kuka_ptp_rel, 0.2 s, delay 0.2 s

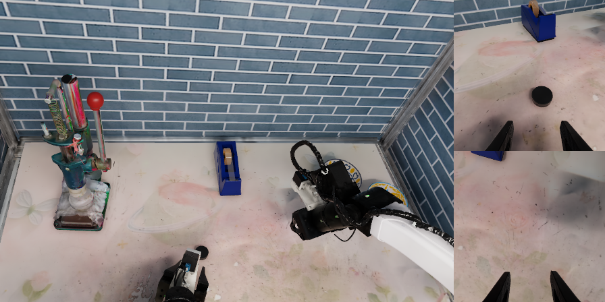R joints 22 103 81 -46 0 3, 394 -153 116, 36 13 -92, 31 -95 -1, 44. L joints -36 103 18 62 -13 -5, 327 114 44, 86 -35 -38, -38 -93 0, 52. Camera 3 194 888, 61 -19 -77, -12 -98 14

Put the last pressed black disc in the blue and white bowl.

R: PTP_REL {A1 6.07, A2 5.00, A3 5.31, A4 -0.57, A5 0.65, A6 1.84}
R: GRIP(42.7)
L: PTP_REL {A1 11.02, A2 -12.88, A3 -2.27, A4 -10.30, A5 6.68, A6 2.79}
